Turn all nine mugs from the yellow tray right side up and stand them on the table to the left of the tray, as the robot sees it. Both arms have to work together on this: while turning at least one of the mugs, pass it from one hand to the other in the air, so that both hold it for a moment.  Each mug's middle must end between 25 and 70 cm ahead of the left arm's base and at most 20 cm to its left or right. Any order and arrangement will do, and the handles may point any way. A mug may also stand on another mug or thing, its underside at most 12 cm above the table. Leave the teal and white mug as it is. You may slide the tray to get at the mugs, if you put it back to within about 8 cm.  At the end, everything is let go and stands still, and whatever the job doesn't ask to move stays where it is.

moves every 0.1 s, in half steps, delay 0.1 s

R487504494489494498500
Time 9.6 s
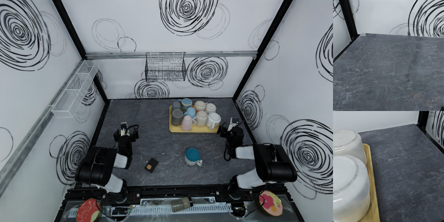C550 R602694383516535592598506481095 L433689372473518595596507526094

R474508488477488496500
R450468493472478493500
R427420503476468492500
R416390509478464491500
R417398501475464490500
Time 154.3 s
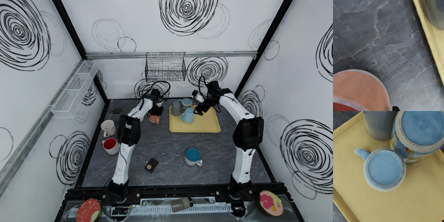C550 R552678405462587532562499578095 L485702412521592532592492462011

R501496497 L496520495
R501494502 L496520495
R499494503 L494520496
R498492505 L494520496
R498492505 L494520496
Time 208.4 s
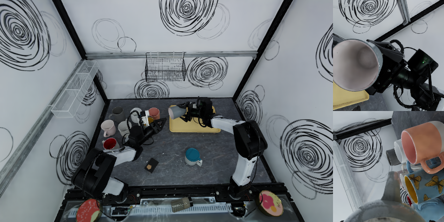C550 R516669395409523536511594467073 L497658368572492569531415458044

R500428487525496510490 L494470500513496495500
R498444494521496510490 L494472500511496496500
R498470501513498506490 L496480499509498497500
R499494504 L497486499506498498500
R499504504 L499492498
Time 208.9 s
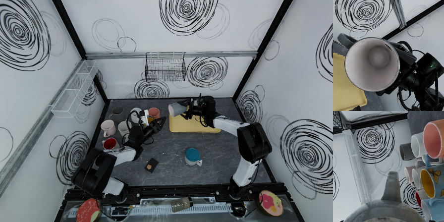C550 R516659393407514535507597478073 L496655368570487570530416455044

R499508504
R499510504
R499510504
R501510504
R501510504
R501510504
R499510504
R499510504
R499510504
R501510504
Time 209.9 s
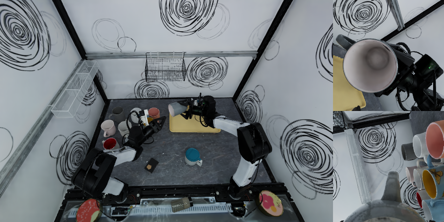C550 R516659394407514535506598479073 L496654368570486570530417454044

R501508502
R501506502
R500504500
R500504500
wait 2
L508502510499500503500
L518502521497502503500
L539494541
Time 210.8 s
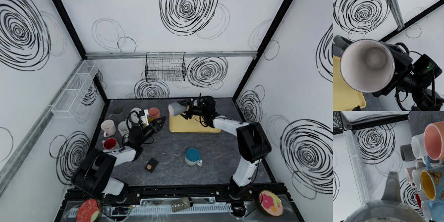C550 R516660394408514536507597478073 L497654368570486570530417453044

L554494559498502505500
L548504557496502506500
L548508557495500504500
L552508560495498504500
L542508546494498502500
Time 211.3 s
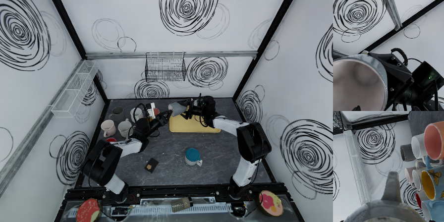C550 R516660394408514536507597478073 L508650378572486568530418451044

L537508542
L532510540496498501500
L530508536
L525512527
L513514517
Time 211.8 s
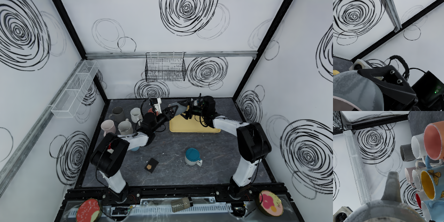C550 R516660394408514536507597478073 L514648384572485568529418451044

L507514512
L502518512497500503460
L504520511497500503460
L505514509498502501478
L508502504502504499491
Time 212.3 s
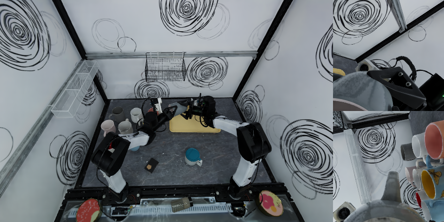C550 R516659394407514535506598479073 L514650386571488570531417454010

L507502502502504499491
L504502501502504499491
L504500499
hold
R497500499498500501523
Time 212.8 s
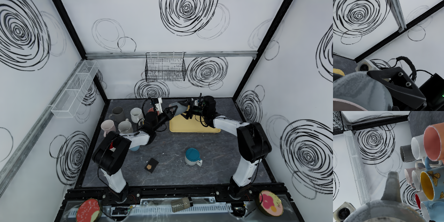C550 R516660394408514536507598479073 L514650386571487569530417453010

R497500499498500501523
R497500499498500501521
L497482499
R497498499 L496478499505498496491
R497498499 L496478499505498496491
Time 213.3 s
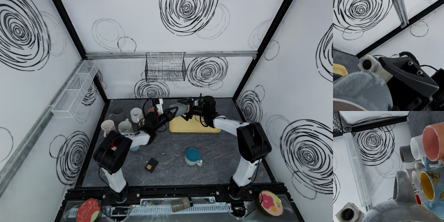C550 R517660395408515537506597477095 L515653386573490568531417454010

R497498499 L496480499505498496491
R501496496 L495480498505498496491
R504496492502496499500 L492480496505498496491
R527494480502494499500 L483480489
R550492467502492499500 L475480484505500496491
R573494456507492495500 L463492475501500504491
R590492456513494489500 L457502469498502511491
R574496464512496487500 L459506476496500512491
R558508466518496479500 L461522476493498522491
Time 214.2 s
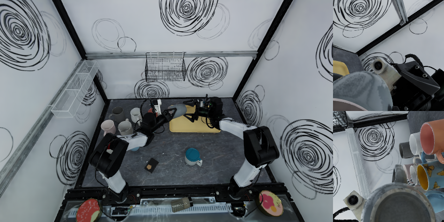C550 R526658390408514536508598481095 L512652383574491567532417454010

R550522467521496469500 L466540470488498530491
R549530465524496459500 L460556459479498542491
R550530462524496455500 L454560457475498548491
R553528464525498451500 L449564453472496551491
R553524466526500448500 L448574451469496554491
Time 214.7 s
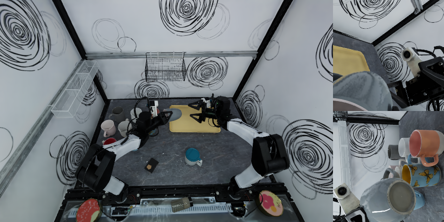C550 R535658384411526537528596500095 L505654376573512567549423460010

R554518467526500448500 L447580449466496557491
R556514467528500447500 L444576452466494557491
R558514466528500447500 L442564453467494557491
R559516463527500445500 L440554454469494556491
R559516463525500446500 L441550449470494558491
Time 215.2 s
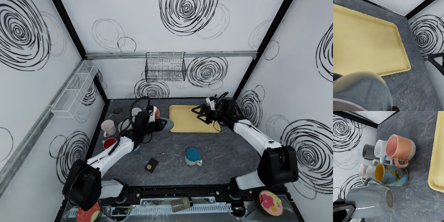C550 R543658379421542544554582519095 L497664366564545563572436473010

R559514463525498446500 L440552447468494559491
R560514465525498446500 L439556444468494559491
R560512465527498445500 L439558439466496557491
R559512463527500445500 L436558436466496557491
R558516462525500446500 L436556436466494559491
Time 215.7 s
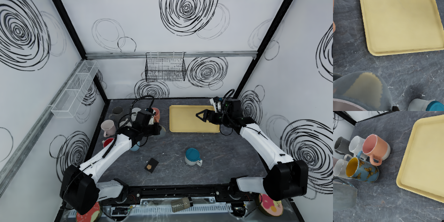C550 R551656373434552554574557535095 L489670358545571555589457483010

R557524458521500448500 L436554436466494559491
R556534456517500449500 L435558434464494560491
R552536455516500450500 L443568449464494558491
R547534455516498451500 L453576460465496555491
R542530457515498454500 L471586485468496548491
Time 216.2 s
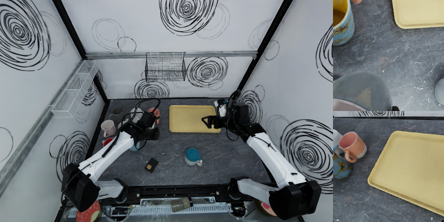C550 R558655368448556565586530542095 L484675351526585545596477486010

R541530460515498458500 L485590505475496541491
R534530466508498465500 L490578512480496533491
R528532473502500471500 L490570512485496529491
R522532479498500477500 L489560510487496524491
R518534480496500482500 L486554509489496523491
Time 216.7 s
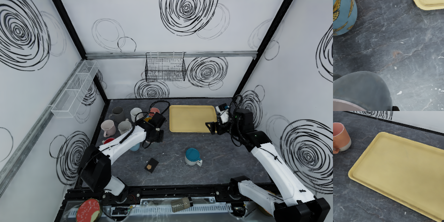C550 R563654363459555573589505546095 L487689354513593535599491487010

R517532481495500485500 L482552504487496524491
R515530482494500489500 L478544497489496521491
R511528483492500490500 L475540490489496521491
R510530486491500493500 L472536487490496521491
R509528488489500493500 L470540483489496521491
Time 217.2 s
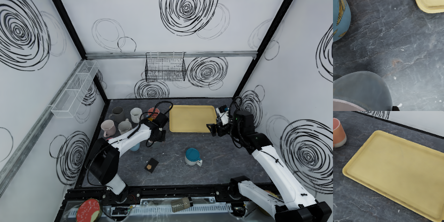C550 R564655362461555574589500546095 L489694357511593534599493487010

R508528486490500495500 L467544480489496521491
R508528486490502495500 L466548476487496522491
R507526489490502495500 L463548475485496523491
R505518492492502496500 L462550471483496523491
R503508497 L459552468483496523491
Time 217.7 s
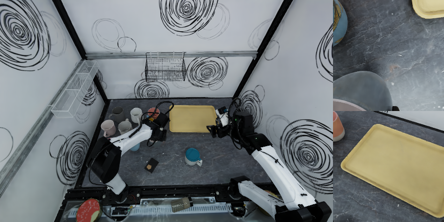C550 R565658360463558572589500546095 L490695359511593535599493487010

L459546468485496523491
L459544468485496523491
L458542466485496523491
L458542466483496523491
L458542466483496523491
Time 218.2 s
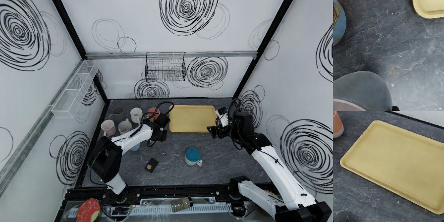C550 R565658360463559571589500546095 L490696359511593535599493487010

L458542466483496523491
L460538466484496521491
L467530469485496516491
L477516477489498510491
L485510482492498507491
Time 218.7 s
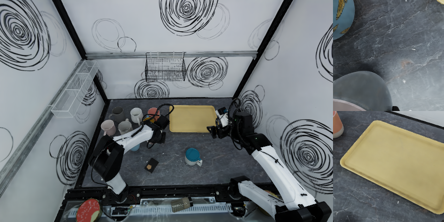C550 R565658360463559571589500546095 L486700356504595532599500488010

L488510485493498505491
L491508486492498503491
L493508488494500502491
L493508488494500502491
L493508488494500502491
L494508489494500502491
L494508489494500502491
L494508489494500502491
L494508489494500502491
L496506489
L497506491
L498506494496500501531
L497504497498500501531
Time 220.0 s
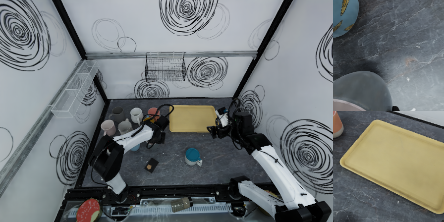C550 R565658360463560571589500546095 L485700355501596530599502488017

L501502502500500500522
L515488522511500494500
L514472520509500495500
L508462516505500496500
L511426519507500495500
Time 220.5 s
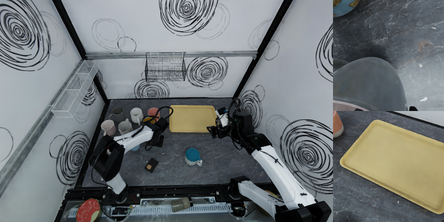C550 R565658360463560571589500546095 L481702350496597522599507488040

L520390531514500491500
L527364539529500481500
L524354536542500474500
L505360509552500468500
L495364493559500463500
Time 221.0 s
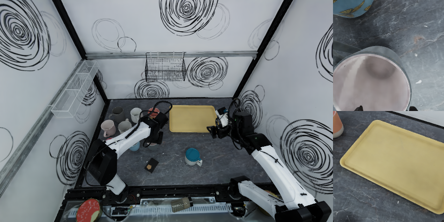C550 R565658360463559571589500546095 L481685350501596529599503489040

L487380475560500465500
L489392474558500466500
L502410495551500471500
L510422511544500473500
L521438528535500479500
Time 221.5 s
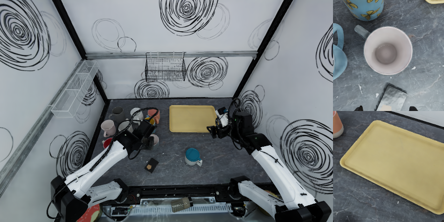C550 R565658360463559571589500546095 L473672338512586549599493487040

L526448537529500481500
L530450540527500481500
L532450540525500482500
L530448540525500482500
L529448538525500482500
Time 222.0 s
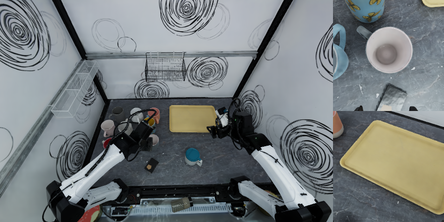C550 R565658360463559571589500546095 L473672337513585550599492488040

L528450537526500484500
L525454533522500485500
L521460528519500487500
L516468522514500491500
L509480514508500493500
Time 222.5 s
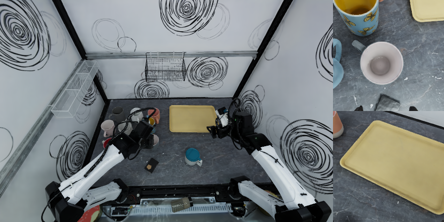C550 R565658360463559571589500546095 L476668341517580557598488487040

L505490507
hold
hold
hold
hold
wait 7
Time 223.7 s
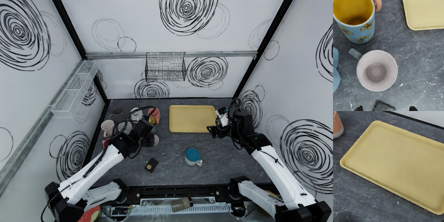C550 R565658360463559572589500546095 L477666342519578559598486486040

hold
hold
hold
